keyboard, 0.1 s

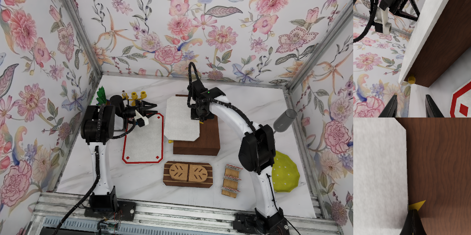R 127 797 522, 3 95 30, 100 -1 -6, 0. L -96 811 575, 98 3 18, 5 93 -37, 35. Camera 899, 1 84 54, 100 -2 0

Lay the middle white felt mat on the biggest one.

L> d4 s1 i2 e1
